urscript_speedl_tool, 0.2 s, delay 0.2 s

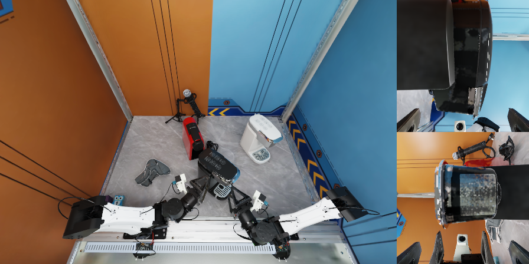R 133 700 233, -45 0 89, 0 100 0, 94. L 29 693 277, 69 0 73, 0 -100 0, 94. Camera 896, -1 78 63, 100 1 0

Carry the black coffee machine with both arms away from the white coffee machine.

halt
